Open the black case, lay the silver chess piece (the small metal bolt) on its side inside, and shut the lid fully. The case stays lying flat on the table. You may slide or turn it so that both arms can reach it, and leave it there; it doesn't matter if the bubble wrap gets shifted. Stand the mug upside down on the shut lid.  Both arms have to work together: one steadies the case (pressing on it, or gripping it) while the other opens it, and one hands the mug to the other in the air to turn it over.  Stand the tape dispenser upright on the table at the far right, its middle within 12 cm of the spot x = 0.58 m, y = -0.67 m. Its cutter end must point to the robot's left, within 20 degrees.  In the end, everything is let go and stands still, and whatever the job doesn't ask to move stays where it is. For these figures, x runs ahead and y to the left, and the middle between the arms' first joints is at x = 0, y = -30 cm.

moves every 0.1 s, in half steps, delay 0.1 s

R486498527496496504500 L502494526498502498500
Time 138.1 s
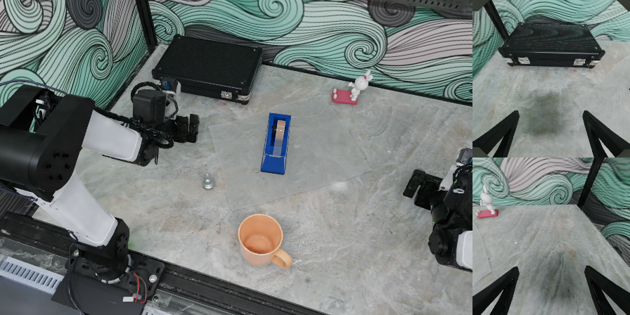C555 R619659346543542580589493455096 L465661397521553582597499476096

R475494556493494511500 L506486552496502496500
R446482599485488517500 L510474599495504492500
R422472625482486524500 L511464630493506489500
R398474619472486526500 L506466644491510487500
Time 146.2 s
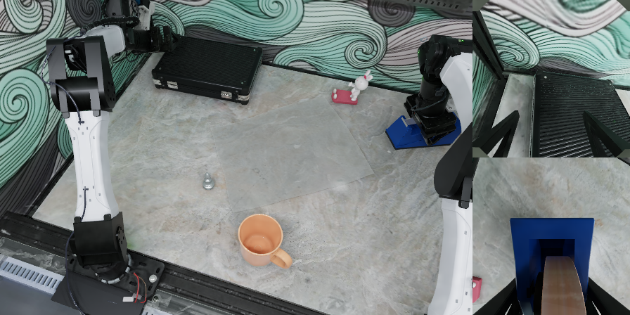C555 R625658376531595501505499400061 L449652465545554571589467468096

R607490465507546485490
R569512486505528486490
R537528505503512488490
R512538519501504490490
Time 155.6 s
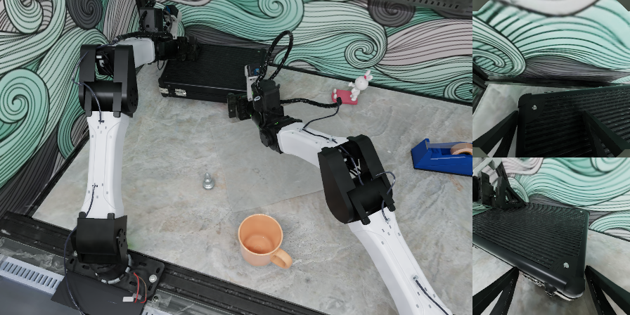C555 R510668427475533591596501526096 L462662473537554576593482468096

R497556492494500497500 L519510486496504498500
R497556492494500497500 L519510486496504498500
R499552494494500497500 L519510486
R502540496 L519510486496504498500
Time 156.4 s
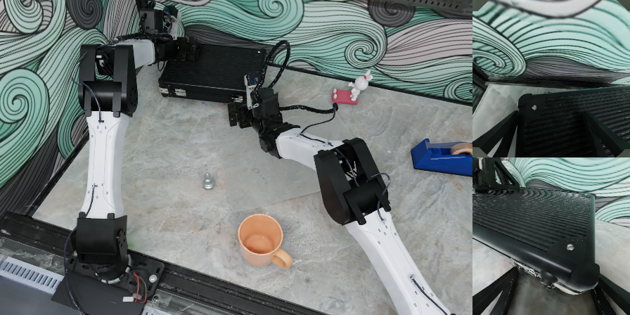C555 R511676426475537590596500526096 L462662473537552577593482468096

R500488502 L515510487494504499500
R500490502 L515510489492504499500
R500490502 L513508489494504501500
R498490502 L513508491494504501500
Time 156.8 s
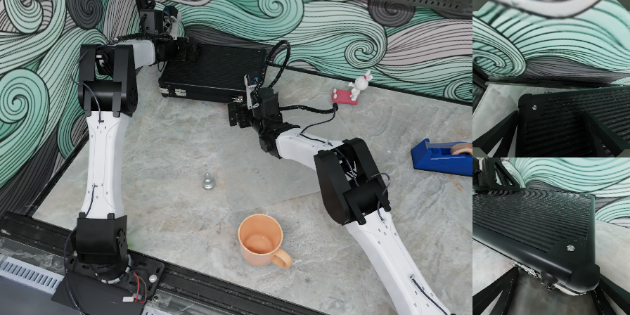C555 R511676426476537590596500526096 L463662473537552577593482468096

R500490502 L513508491494504501500
R500492502 L511508493496504498500
R500494500 L509506493496504498500
R500494500 L510506495
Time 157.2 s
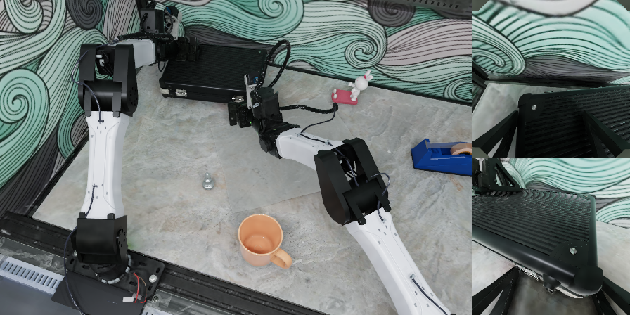C555 R511676426476537590597500526096 L463662472537553576593482468096

R498494500 L510506495
R500494500 L510506495
R500494500 L508506495
R500494500 L508506497
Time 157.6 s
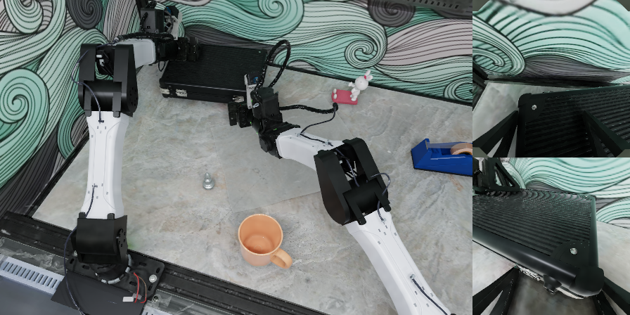C555 R511676426476537590597500526096 L463662472537554576593482468096

R500494500 L508506497
R498494500 L508506497
R500494500 L506506497
R500494500 L506506497
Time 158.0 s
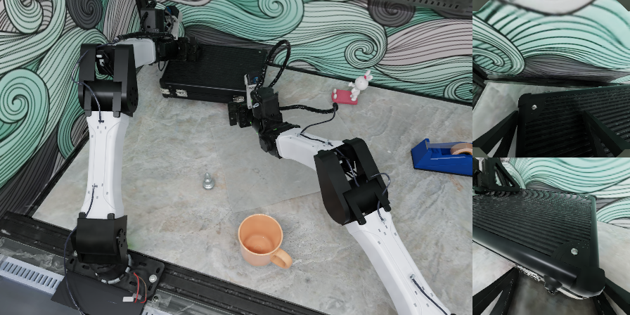C555 R511676426476537590597500526096 L463662472537554576593482468096

R500494500 L506506497
R500496500 L506506497
R500496500 L506506497
R500496500 L506506497
R482494500502496502500 L514500497498508496500
R466494499502492504500 L524494498497512494500
R447488494504486506500 L544494492497518492500
R427484488505478508500 L563494489499522488500
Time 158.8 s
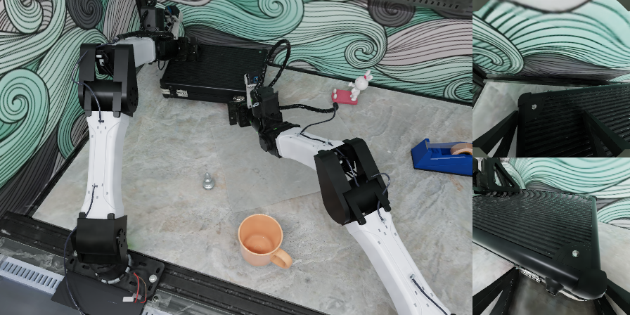C555 R511675426476538589597500526096 L463662471537556574593482467097

R404476482509472513500 L589494484500528482500
R380468476511464517500 L614494476500536478500
R359462470516458521500 L634478476504542474500
R340456463518452523500 L655460477508548471500
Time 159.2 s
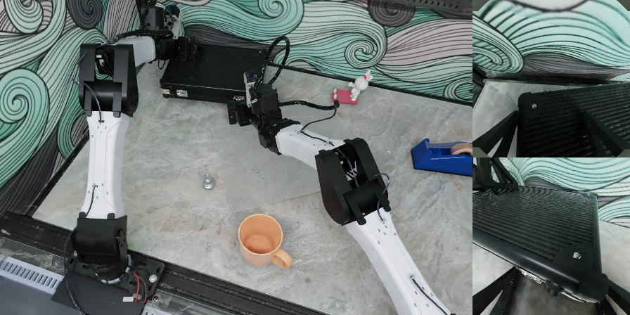C555 R510675426477541588597500526097 L463662472537556574593482467097

R338454462520450524500 L657438481514550471500
R336454458520448524500 L659416484522552470500
R336454456522448524500 L659396486528552472500
R337454454522448524500 L658376491534552471500
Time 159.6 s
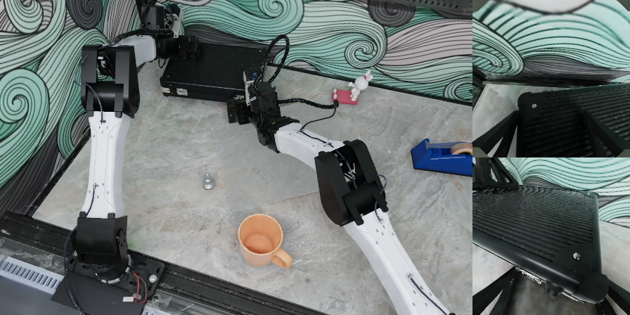C555 R510675427477541588597500525097 L463662473537556574593482467097

R337454454522448524500 L657358487542552470500
R337454454520448524500 L655342485548554470500
R339456453522448522500 L650328475554552469500
R341456453522448522500 L644312466560552469500
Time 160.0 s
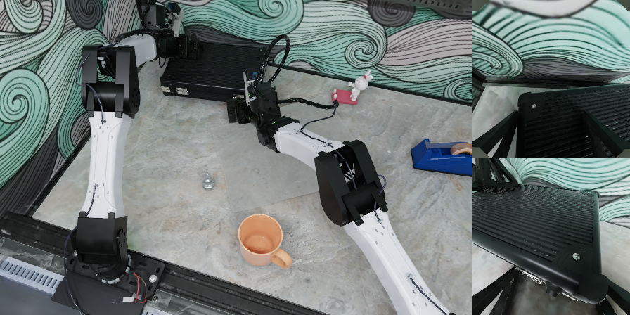C555 R510675427478541589597501524097 L464661474538554575593482466097

R346458455520448520500 L635298454562550471500
R350460455520450520500 L628290449562550473500
R354460456520452520500 L621294441562550473500
R358462458520452518500 L615306438560548475500
